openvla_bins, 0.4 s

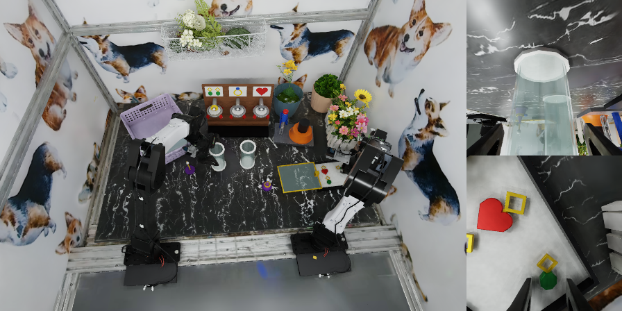R 466 53 1059, -10 31 95, 43 -85 32, 33. L -65 1 1060, 59 49 65, 16 -85 50, 79. Camera 977, -2 -52 -85

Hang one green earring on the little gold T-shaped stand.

127 128 129 128 128 128 75 117 118 114 128 128 127 221
